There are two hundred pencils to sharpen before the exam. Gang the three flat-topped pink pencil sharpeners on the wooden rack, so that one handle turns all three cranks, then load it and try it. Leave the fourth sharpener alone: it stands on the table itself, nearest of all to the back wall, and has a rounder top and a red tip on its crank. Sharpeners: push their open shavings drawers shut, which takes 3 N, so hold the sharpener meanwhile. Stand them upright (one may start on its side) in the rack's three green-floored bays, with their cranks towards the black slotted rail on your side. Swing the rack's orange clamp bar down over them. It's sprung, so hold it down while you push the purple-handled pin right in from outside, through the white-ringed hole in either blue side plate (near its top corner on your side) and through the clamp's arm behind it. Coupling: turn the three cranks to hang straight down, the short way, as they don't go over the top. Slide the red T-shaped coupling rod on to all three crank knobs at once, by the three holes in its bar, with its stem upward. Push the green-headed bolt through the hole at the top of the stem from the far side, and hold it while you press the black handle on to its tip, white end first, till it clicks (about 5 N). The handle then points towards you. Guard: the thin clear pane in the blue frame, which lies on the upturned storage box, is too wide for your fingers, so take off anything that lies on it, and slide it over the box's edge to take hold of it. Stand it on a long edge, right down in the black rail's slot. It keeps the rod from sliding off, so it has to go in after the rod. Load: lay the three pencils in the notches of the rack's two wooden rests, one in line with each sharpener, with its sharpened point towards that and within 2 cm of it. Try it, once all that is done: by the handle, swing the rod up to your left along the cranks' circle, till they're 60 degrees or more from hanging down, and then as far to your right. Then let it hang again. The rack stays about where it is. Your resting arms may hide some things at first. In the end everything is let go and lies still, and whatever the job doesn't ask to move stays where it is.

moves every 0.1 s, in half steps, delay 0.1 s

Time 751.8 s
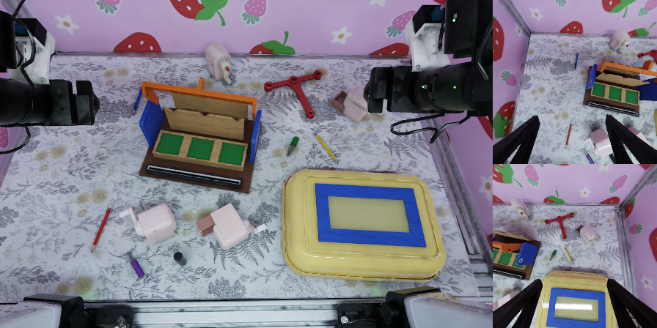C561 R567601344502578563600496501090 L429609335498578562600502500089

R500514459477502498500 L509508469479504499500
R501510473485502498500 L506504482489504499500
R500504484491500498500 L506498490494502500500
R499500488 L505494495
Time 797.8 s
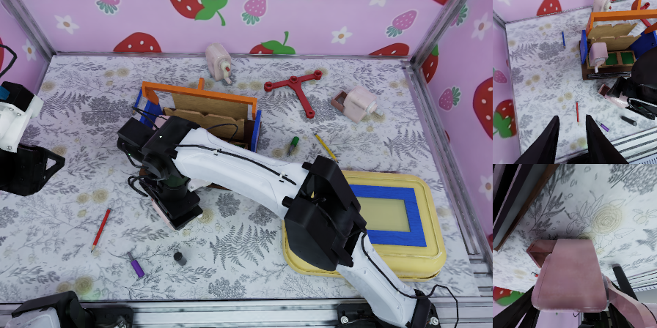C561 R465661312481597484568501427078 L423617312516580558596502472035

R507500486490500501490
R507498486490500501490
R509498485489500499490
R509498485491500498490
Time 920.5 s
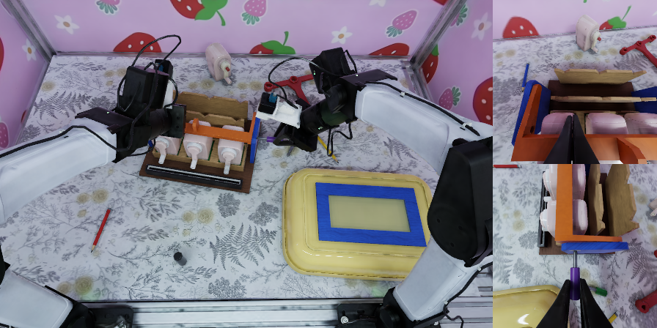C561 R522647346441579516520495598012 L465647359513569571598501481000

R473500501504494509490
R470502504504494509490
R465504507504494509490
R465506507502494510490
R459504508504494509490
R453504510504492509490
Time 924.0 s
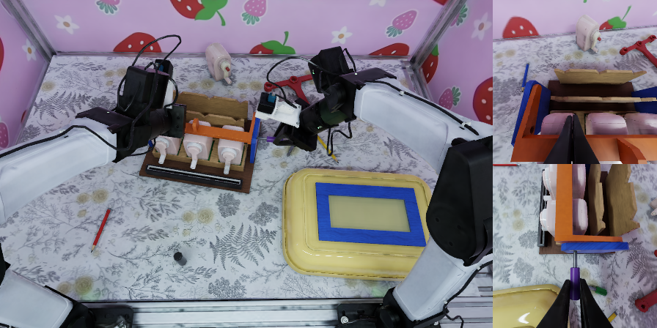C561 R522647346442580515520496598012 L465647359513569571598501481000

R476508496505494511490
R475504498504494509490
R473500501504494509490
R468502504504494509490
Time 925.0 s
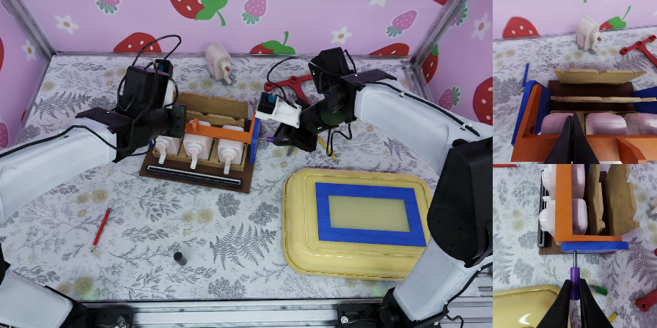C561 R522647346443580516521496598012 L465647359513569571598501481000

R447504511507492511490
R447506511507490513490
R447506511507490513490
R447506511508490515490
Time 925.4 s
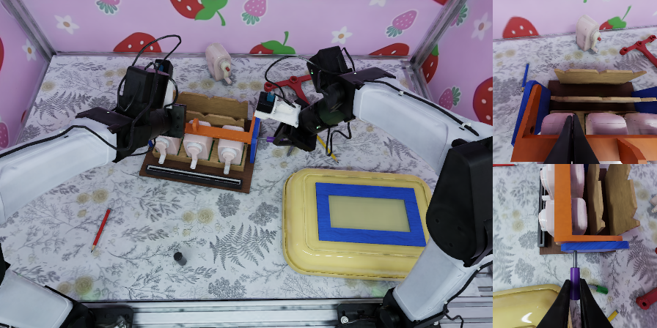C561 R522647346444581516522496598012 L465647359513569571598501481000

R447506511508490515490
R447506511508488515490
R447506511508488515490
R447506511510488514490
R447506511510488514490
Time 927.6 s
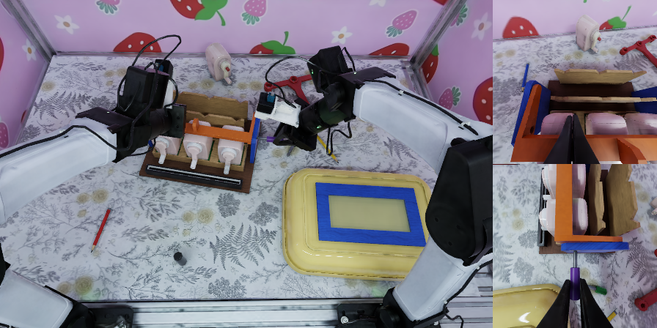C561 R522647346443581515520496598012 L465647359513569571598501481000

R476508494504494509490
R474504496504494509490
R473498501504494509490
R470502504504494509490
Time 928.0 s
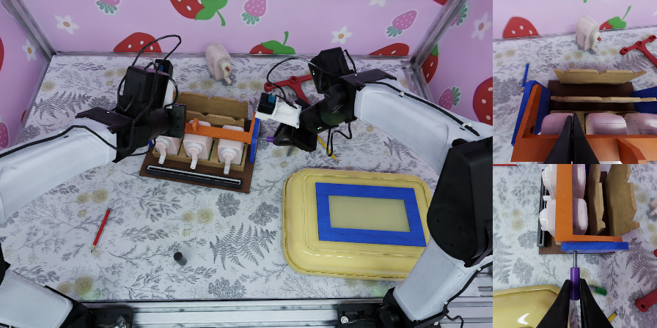C561 R522647346442580516520495598012 L465647359513569571598501481000

R465504507504494509490
R465506507504494509490
R459504508504494509490
R452504508504494509490
R453504510504492509490
R449504511504492509490
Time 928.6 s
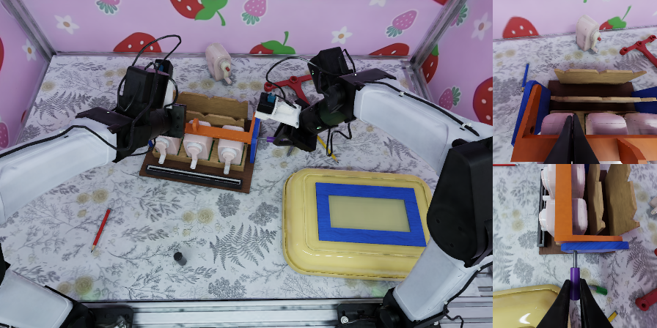C561 R522647346443581516521496598012 L465647359513569571598501481000

R445506512507490511490
R447506511507490513490
R447506511507490513490
R447506511508490515490
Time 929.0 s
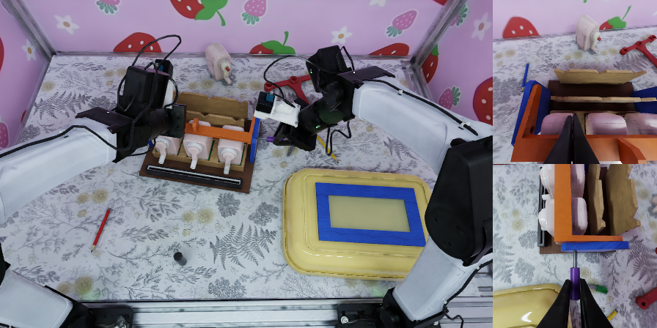C561 R522647346445582515522497598012 L465647359513569571598501481000

R447506511508490515490
R447506511508490515490
R447506511508490515490
R447506511508490515490
R447506511508490515490
R447506511510490514490
R447506511510490514490
R447506511510490514490
R447506511510488514490
R447506511510488514490
R500500500500500500490
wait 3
R500500500
R504500499
R506500499501498506490
R508502500502496510490
R510504499506494515490
R512506499507492521490
R512504499510492522490
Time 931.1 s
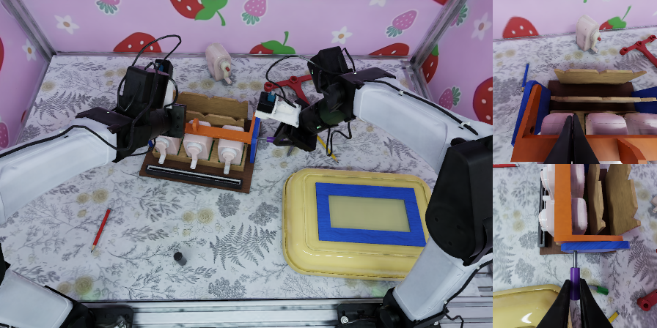C561 R522648346442580515521497598012 L465647359513569571598501481000

R514504498509492520490
R510502498508494515490
R505500497507494511490
R505498497506496507490
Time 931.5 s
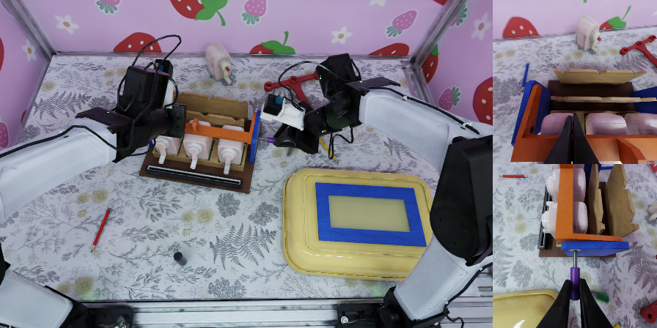C561 R523649346434574516519496598012 L465647359513569571598501481000

R505498497503498505490
R505496497503498505490
R505496497
R505496497
R505496497
R505498497
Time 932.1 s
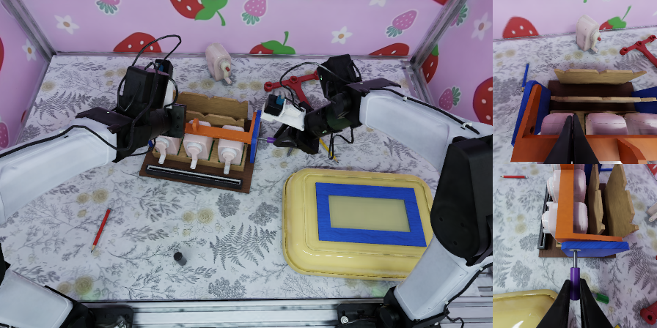C561 R523649346434573516518496598012 L465647359513569571598501481000

R503496497
R503496497
R503496497
R503496495
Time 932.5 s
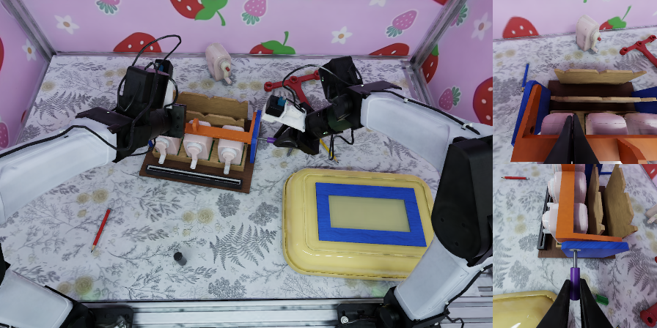C561 R523649346432572516518494598012 L465647359513569571598501481000

R503496495
R503496495
R503496495
R503496497
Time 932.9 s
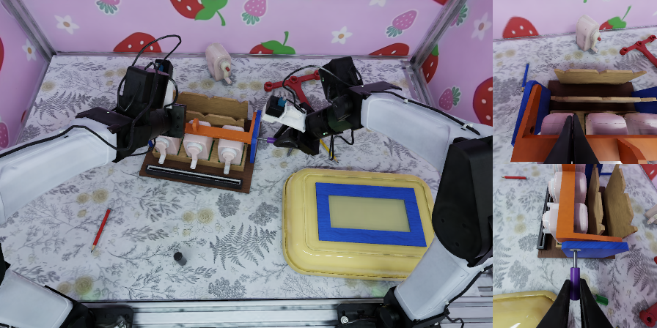C561 R523649346432571517517494598012 L465647359513569571598501481000

R503494497
R508494498
R510492499
R510492499
R511492501
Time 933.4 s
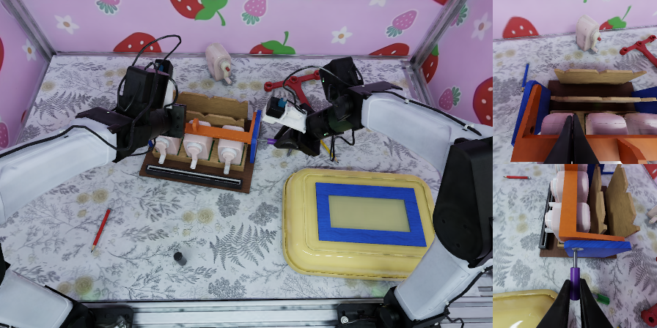C561 R524649345432572515517495598012 L465647359513569571598501481000

R507490502
R501490504
R501492504
R500492506
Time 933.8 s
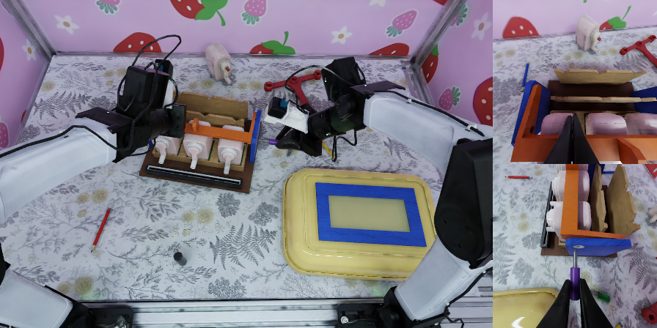C561 R524648345432572515517495598012 L465647359513569571598501481000

R500492506
R500492506
R500492506
R500492506
R500492506
R500494506
R501494504
R501496504
R501496504
R501498504
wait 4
R499500504
R497502505
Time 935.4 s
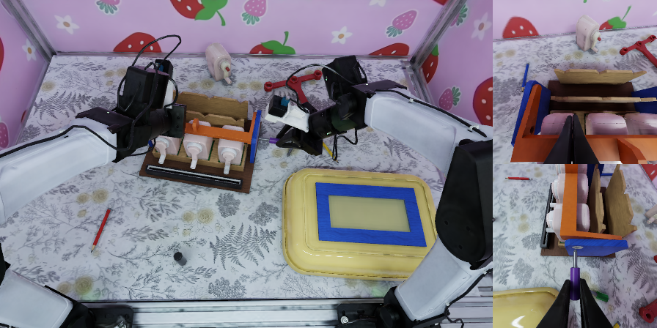C561 R524648345432572516517494598012 L465647359513569571598501481000

R497504505
R497508503
R494510501
R494510500
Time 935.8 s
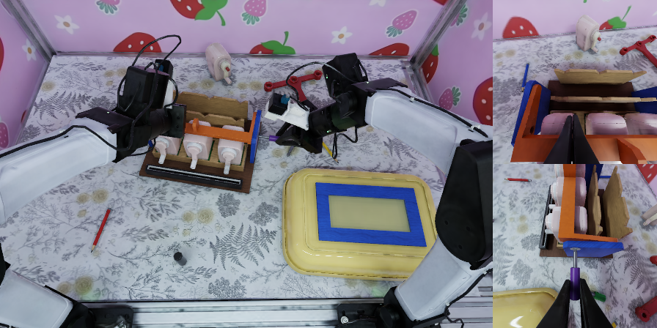C561 R524647346432571517517493598012 L465647359513569571598501481000

R494512500
R496512499
R496514499
R496512499
R496514499
R498512500
R498512500
R498512500
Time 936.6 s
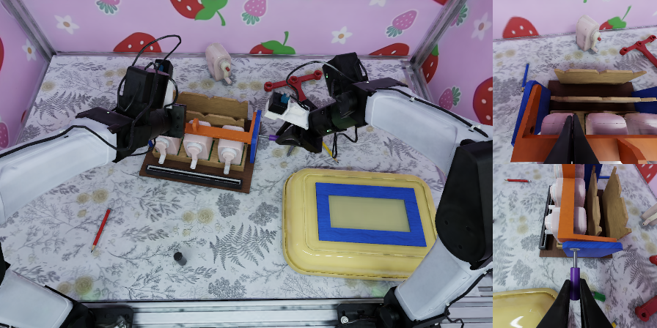C561 R524646346432571517517494598012 L465647359513569571598501481000

R498510500
R498506500
hold
hold
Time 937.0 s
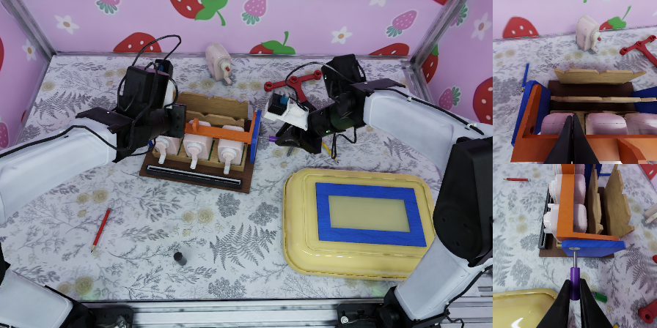C561 R524648346432571516518495598012 L465647359513569571598501481000

hold
R498502500
R498504499
R498506499
R498506499
R498506499
R498506499
R497506497
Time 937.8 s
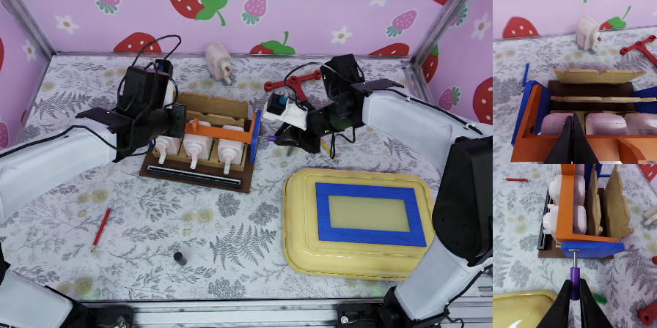C561 R523648347432571516517494598012 L465647359513569571598501481000

R498506499
R500506498
R500504498
R501504498
R501504498
R501504498
R501504498
R501504498
R501504498
R501504498
R501504498
hold
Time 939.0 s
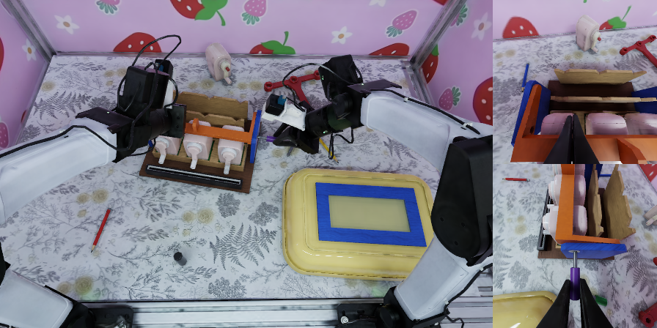C561 R523648347432571516517494598012 L465647359513569571598501481000

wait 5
R500500498
R497498497
R495498497
R491498498
R489498499
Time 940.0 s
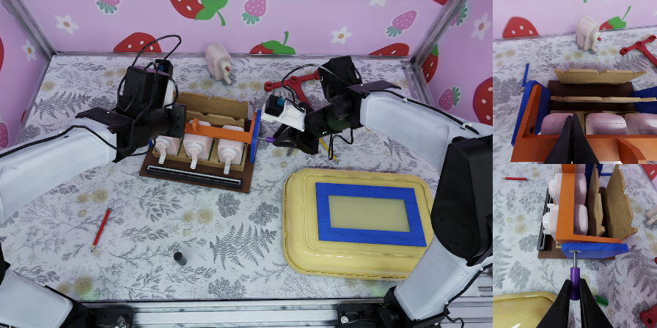C561 R523649346432571516518494598012 L465647359513569571598501481000

R485498500
R484498500
R484498500
R482498501
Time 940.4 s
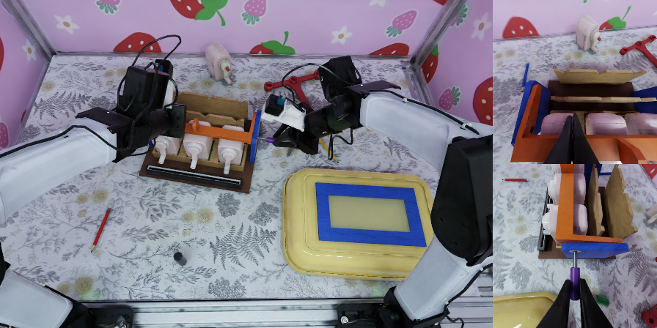C561 R523649346432571516519496598012 L465647359513569571598501481000

R482498501
R482498502
R482498502
R482498502
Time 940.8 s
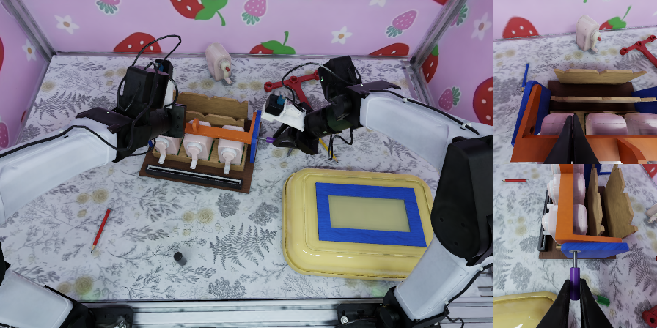C561 R522649346432572516519496598012 L465647359513569571598501481000

R482498502
R482498502
R482498502
R482498502
R482498502
R482498502
R482498502
R482498502
R482498502
R482494502
R482492502
R482488501
R484484500
R484484500
R484482500
R484484500
R482484501
R480486501
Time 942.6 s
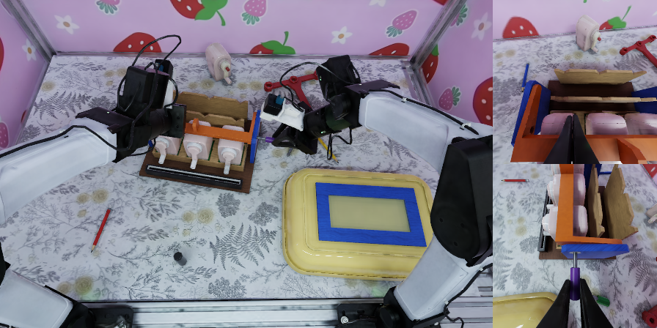C561 R522649346433572516519496598012 L465647359513569571598501481000

R476486502
R476486502
R476486502504498501490
R476486502507496502490
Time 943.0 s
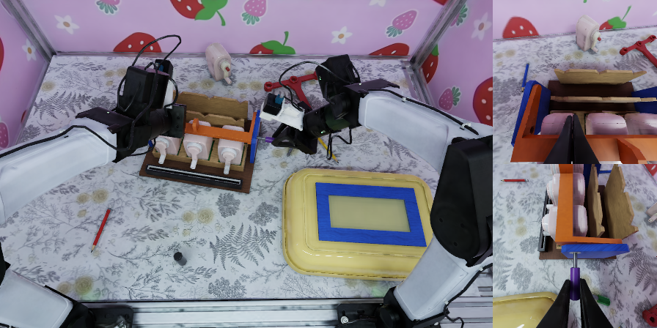C561 R522648346433572516520496598012 L465647359513569571598501481000

R480486503505498503490
R490488502
R492488500
R492488500
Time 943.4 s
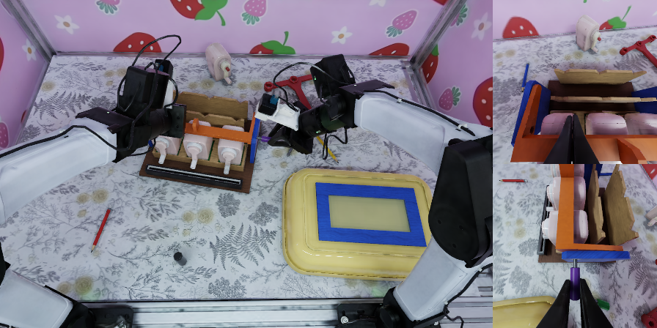C561 R520648346433572517519495598012 L465647359513569571598501481000

R492488500
R494488500
R494488501
R494490501
R494490500
R494490501
R494490501
R494490501
R494490501
R494490501
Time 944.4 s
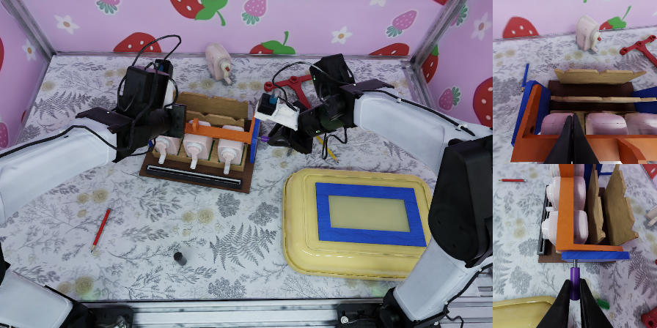C561 R519648346434573517519495598012 L465647359513569571598501481000

R494492501
R494492501
R494492501
R496492501
R496492501
R496492501
R496492501
R496492501
R496492501
R492492500
R488492501
R484494502
R480494503
R476494504
R470494505
R470494504505496503490
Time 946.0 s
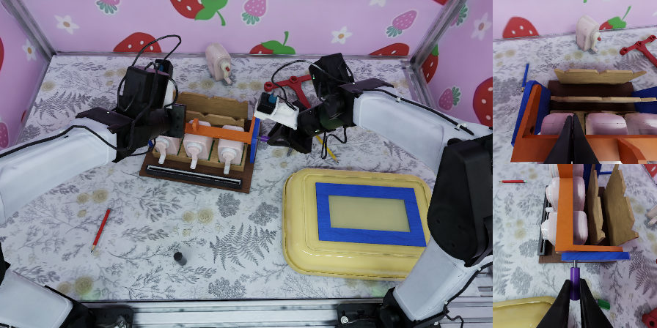C561 R519648347434573517520496598012 L465647359513569571598501481000

R474494504505496503490
R478494503505496503490
R478494503505496503490
R480494503505496503490
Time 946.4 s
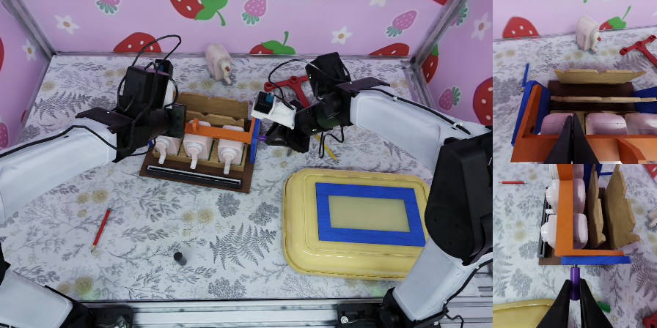C561 R518648347434573516520496598012 L465647359513569571598501481000

R482494502505496503490
R484494502505498503490
R486494502
R488494501
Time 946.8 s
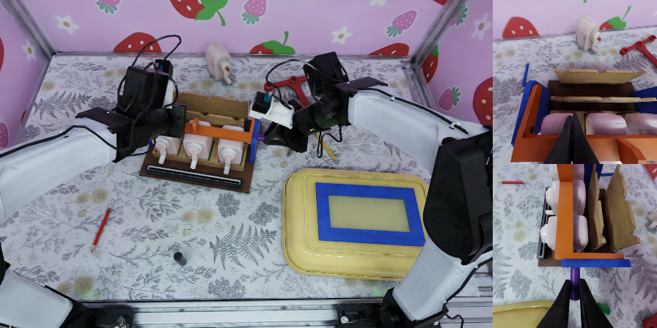C561 R517648347434573517520496598012 L465647359513569571598501481000

R490496501
R490496501
R490496501
R490496501
R490496501
R490496501
R490494501
R490496501
R490496501
R490496501503498503519
R490496501503498503519
R492496500502498501515
R532526504497510486500
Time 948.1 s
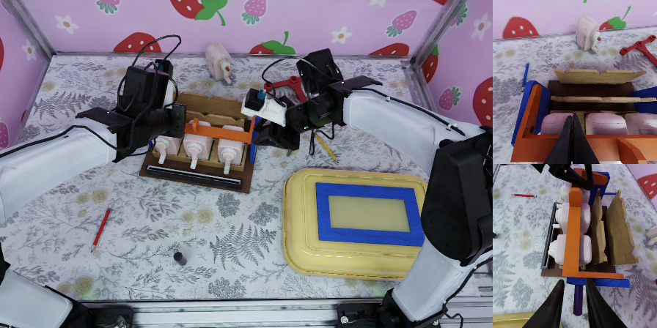C561 R510643346427566514513493599029 L465647359513569571598501481000

R551540508493516481500
R550542508493516479500
R565532502493514481500 L500492498
R571518496496510483500 L500484498
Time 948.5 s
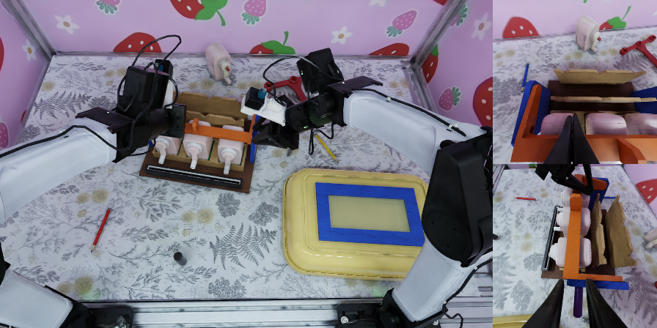C561 R511643347427566515515494599030 L465647359513569571598501481000

R578492490497506486500 L500458492
R577468487501502487500 L498430486
R556468486501500489500 L498418482
R534476487502496491500 L500410485508500498500
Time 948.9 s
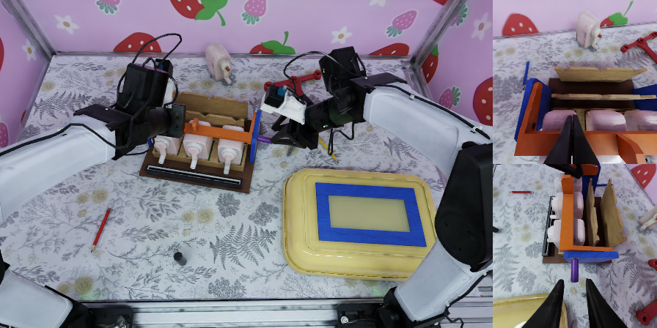C561 R522642346430569517520496598030 L464646357512572568598501481000

R516486492502496493500 L504408493511500495500
R513494495502496493500 L507406504517498494500
R509492496502496493500 L510402516522498490500
R510490499503496495500 L512396522526498489500
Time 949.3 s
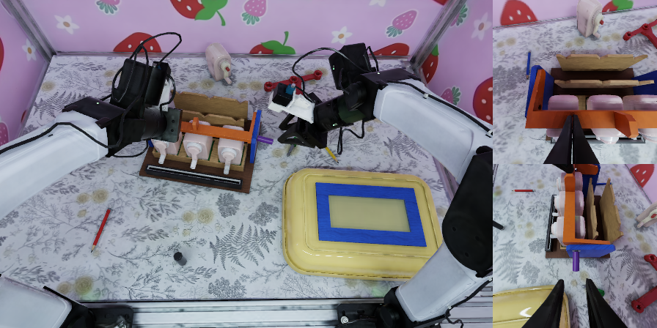C561 R525640345431570516519496598030 L463644352511578562598503480000

R509488502505498495500 L513392526528498489500
R509490504505498495500 L516386529532498488500
R507492502505498495500 L517380533534498487500
R507492502505498495500 L518380537535498485500
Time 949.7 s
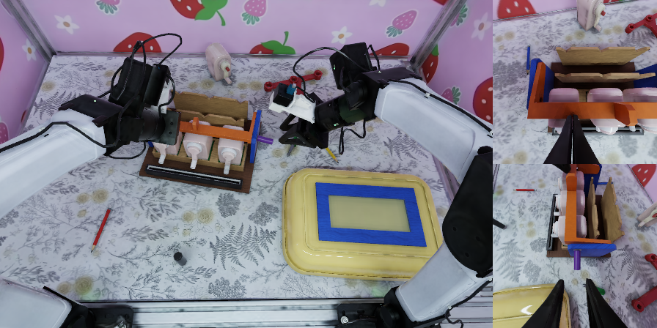C561 R525639345431571516519497598030 L462643349510581558598503479000

R505492505505498497500 L517382543537496484500
R507492504505498497500 L517388543537496484500
R505492505505500497500 L517392543537496484500
R505496503 L517392543538496486500
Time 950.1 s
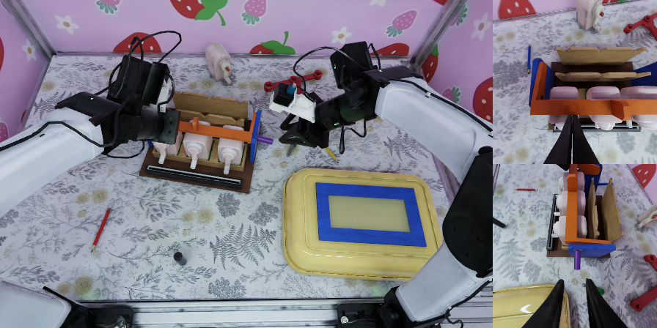C561 R525639345431570516518496598030 L462642348510581558598503479000

R505500503 L518392545538498486500
R505504503 L515402542536498487500
R502504501 L509430535529496491500
R502504501 L506468523517498496500
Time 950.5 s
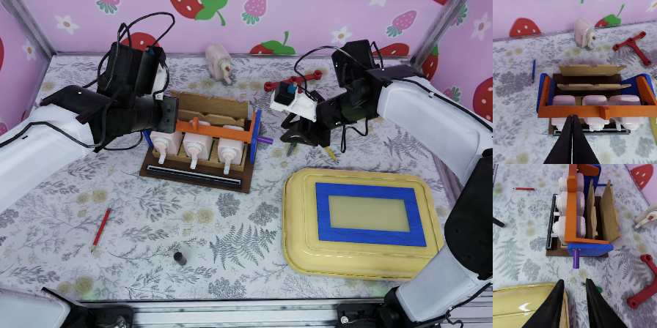C561 R526638345431571517518494598030 L464632351513573567598501480000

L504492516508498498500
L502502508
L501506504
L500508502
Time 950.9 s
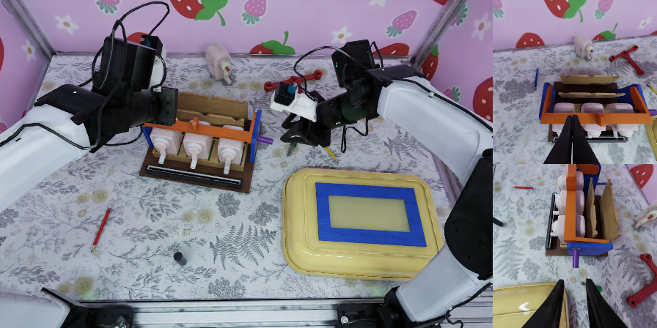C561 R526638345432571517518494598030 L464628354514568572598500481000

L500510500
L500512498
L500512498
L500512498
L500510498
L500510498
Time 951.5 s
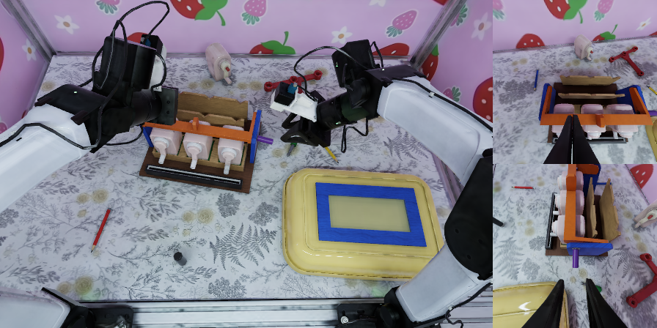C561 R526638345432571517518494598030 L465628354514568572598500481000

L500508498
L500506498
L500504498
L500504498
L500504498
L500504498
L500504498
L500504498
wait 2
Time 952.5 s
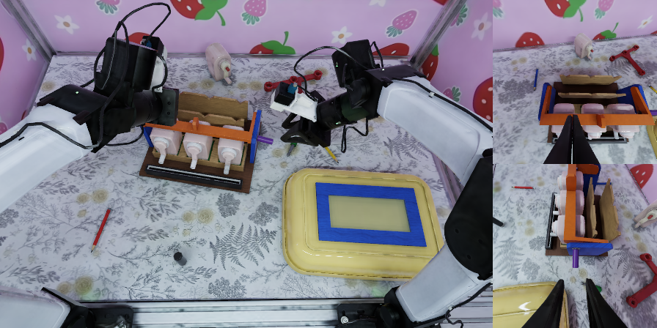C561 R526638345432571517518494598030 L465629354514569571598500481000

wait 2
R506508515500510500500
R512514532500520500500
R524524554500534500500
R530534571500546500500
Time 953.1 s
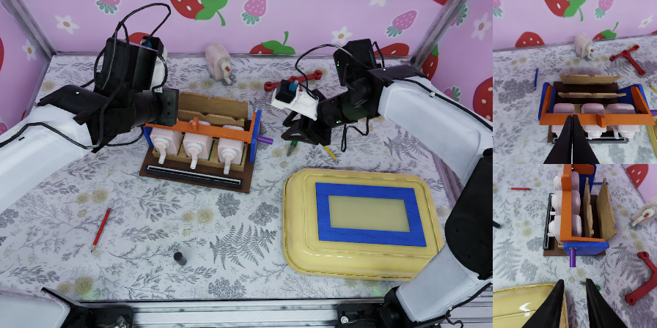C561 R527638347433571520523494597030 L465629354514569571598500481000

R535540580500552502506
R534544586500556502506
R535544590500556502508
R534544594500558502505
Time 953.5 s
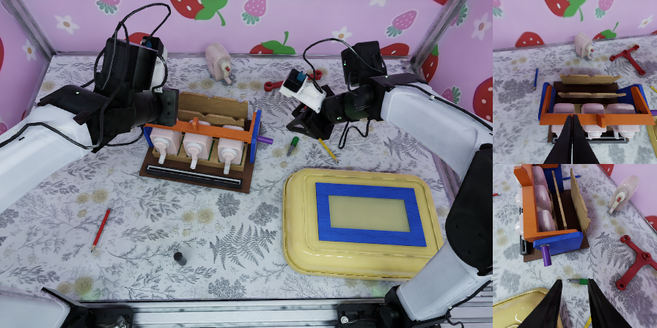C561 R532642357439571536545494589036 L465629354514569571598500481000

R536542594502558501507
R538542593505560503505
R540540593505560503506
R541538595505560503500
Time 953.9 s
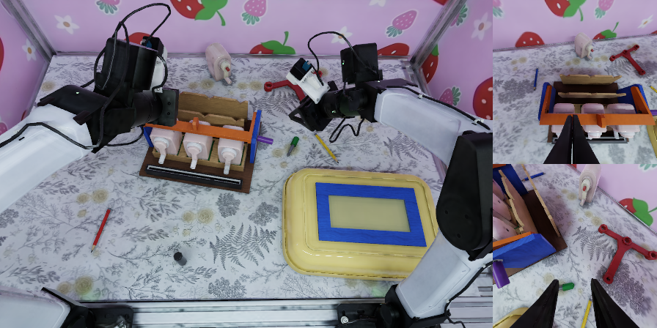C561 R536648370450570550567494574045 L465629354514569571598500481000

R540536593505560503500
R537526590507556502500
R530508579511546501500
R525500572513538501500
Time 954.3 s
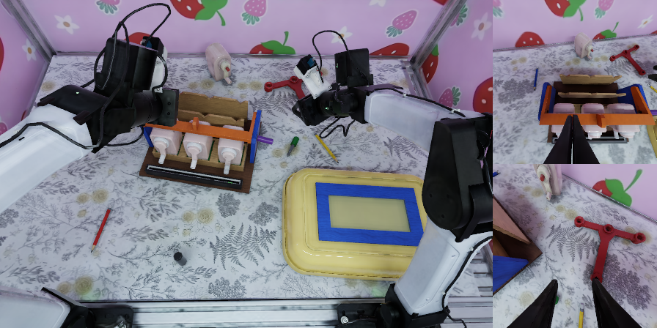C561 R541655380464572560583496555047 L465629354514569571598500481000

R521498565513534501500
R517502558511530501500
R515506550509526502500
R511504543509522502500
